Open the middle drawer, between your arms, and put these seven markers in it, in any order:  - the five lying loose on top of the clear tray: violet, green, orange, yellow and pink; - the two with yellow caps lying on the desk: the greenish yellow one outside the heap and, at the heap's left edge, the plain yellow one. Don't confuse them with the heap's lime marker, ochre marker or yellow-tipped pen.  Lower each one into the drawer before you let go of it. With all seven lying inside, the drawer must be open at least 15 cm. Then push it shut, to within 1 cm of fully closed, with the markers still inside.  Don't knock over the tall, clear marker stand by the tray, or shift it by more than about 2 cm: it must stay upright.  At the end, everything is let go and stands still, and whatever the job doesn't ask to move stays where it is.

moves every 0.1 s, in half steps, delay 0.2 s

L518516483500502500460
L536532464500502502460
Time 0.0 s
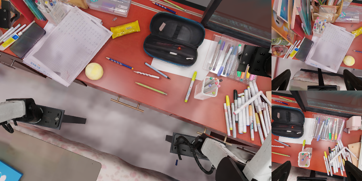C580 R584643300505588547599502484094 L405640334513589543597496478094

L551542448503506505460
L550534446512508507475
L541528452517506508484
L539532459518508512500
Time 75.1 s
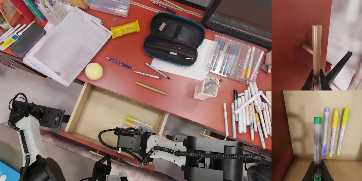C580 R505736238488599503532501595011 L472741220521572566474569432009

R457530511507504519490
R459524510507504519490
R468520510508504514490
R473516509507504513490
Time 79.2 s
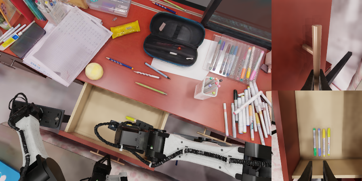C580 R500702248471595512540501592019 L472741220521572566474569432009

R614430566489532480500
R609438561486536485500
R593448550486532487500
R579456542485528491500
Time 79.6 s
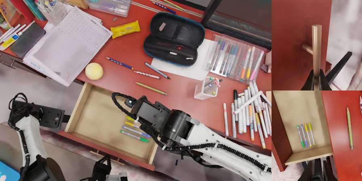C580 R515688264479596518559498580019 L472741220521572566474569432009

R568462532486524493500
R566466533486524495500
R565470535487526497500
R561472536487526499500
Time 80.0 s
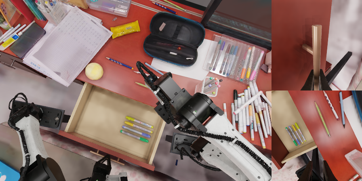C580 R527680274485596521575497566019 L472741220521572566474569432009

R561478538487526499500
R561480538487524499500
R563482537488524501500
R565486537488526503500
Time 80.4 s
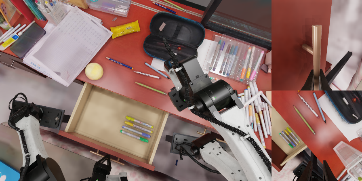C580 R538674283490597524586497551019 L472741220521572566474569432009

R565490537488526503500
R565492537488526503500
R566496539489526505500
R568500538489526507500
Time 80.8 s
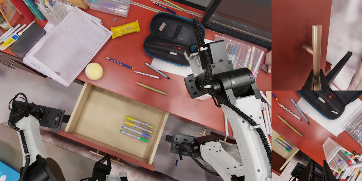C580 R552670292496597525595496531019 L472741220521572566474569432009

R569502536491526506500
R569508536491526506500
R571512535492526508500
R574514537494528508500
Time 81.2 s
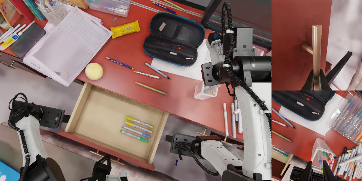C580 R564670297500597524599496516019 L472741220521572566474569432009

R574520537496528507500
R574522539498530507500
R577524542500530506500
R582528545503532505500
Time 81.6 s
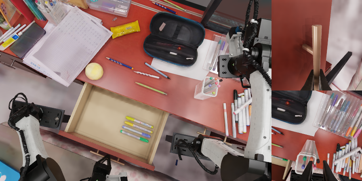C580 R577672300503598520600497498019 L472741220521572566474569432009

R584532545505534505500
R586534544505536505500
R588536544505534505500
R590540543505534503500
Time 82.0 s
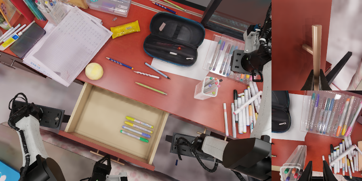C580 R589676304505598518598498481019 L472741220521572566474569432009

R590542537505532503500
R590546535505530503500
R591548532507526502500
R593550532506522500500
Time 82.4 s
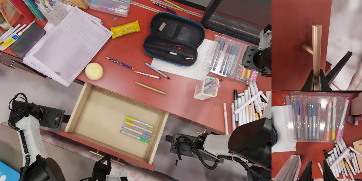C580 R602681308508598517594499465019 L472741220521572566474569432009

R588560529504518501500
R580562529504512501500
R569562526504508501500
R560554524506504500500
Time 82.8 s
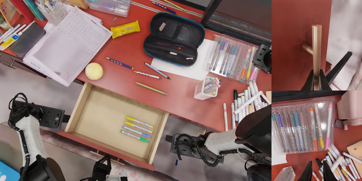C580 R615690310509598516589499455019 L472741220521572566474569432009

R544538520506502500500
R531538517
R522542515
R518548512
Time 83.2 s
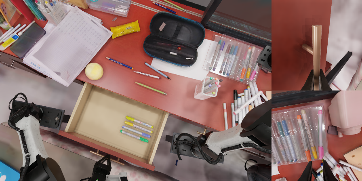C580 R620693311511598517588498452019 L472741220521572566474569432009

R514554507
R511556501498498507500
R508558498498498507500
R508558498498498507500
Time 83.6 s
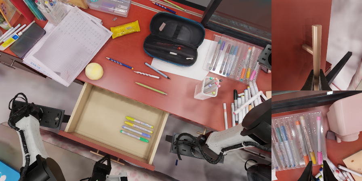C580 R622695313513597519588498453019 L472741220521572566474569432009

R507558496498498507500
R508552498498498507500
R505546497498498507500
R505540497498498507500
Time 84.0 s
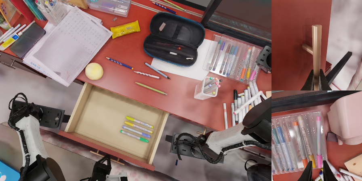C580 R622698313513597519588498453019 L472741220521572566474569432009

R503538495498498509500
R503538495496498509500
R503538495496498509500
R499534496498500507500
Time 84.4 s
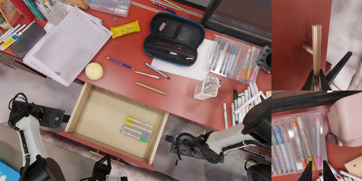C580 R623700313512597519588498453019 L472741220521572566474569432009

R498520499
R496506501
R499498504
hold
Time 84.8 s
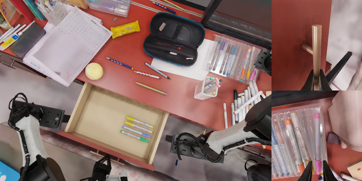C580 R623703312510598518588500453019 L472741220521572566474569432009

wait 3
R500512500498498500500
R500522500
R500524500
R500528500
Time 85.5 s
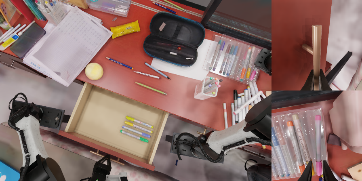C580 R623704313510598519589500453019 L472741220521572566474569432009

R500526502
R502524501
R500520502
R500518502
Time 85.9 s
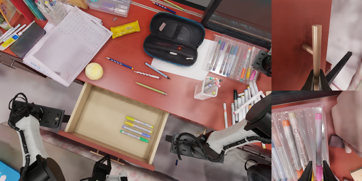C580 R623708312509598518589500454019 L472741220521572566474569432009

R502518501
R502520501
R500516502
R500512500
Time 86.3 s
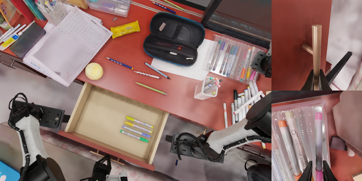C580 R623710313509598518589500454019 L472741220521572566474569432009

R500506500
R500506500
R500504500
R500504500
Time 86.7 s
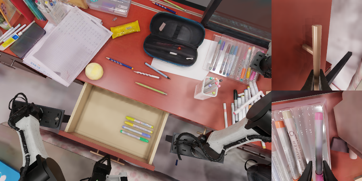C580 R623711313509598518589500454019 L472741220521572566474569432009

R500504500
hold
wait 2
R500502500500498500481
R500502500500498500481
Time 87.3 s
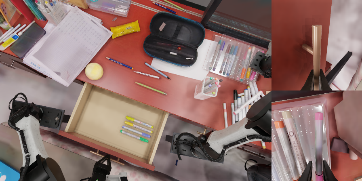C580 R623711313509598518589500454019 L472741220521572566474569432009

R500502498500500500490
R500502498500500500490
R500502498500500500490
R500472498
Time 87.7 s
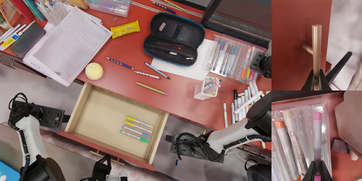C580 R623711313509598518589500455011 L472741220521572566474569432009

R500442498
R478400493500498500490
R458358490502494500490
R418344480502486500490
R427370482503488497490
R403384475502482500490
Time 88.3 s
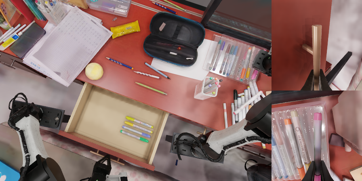C580 R621700312509598518590500456011 L472741220521572566474569432009

R404410471498480500490
R398418466497476503490
R400420464498474500490
R400430458498472500490
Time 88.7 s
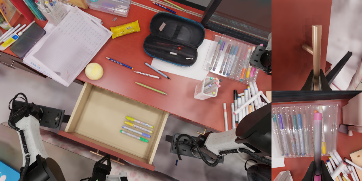C580 R608688311508598521594500466011 L472741220521572566474569432009

R399438454497470503490
R397442454497468503490
R397446454497466503490
R395452453497466503490
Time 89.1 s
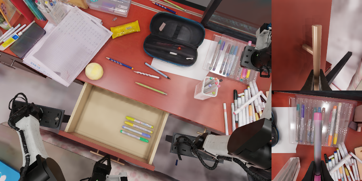C580 R595680308505597522598499480011 L472741220521572566474569432009

R396456450497466503490
R396460448497468503490
R398464448499468502490
R399468445499468502490
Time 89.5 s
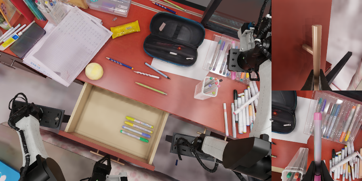C580 R580675305501598522600499498011 L472741220521572566474569432009

R401474445499470502490
R404478446499470502490
R406482448499472502490
R408486447498474500490
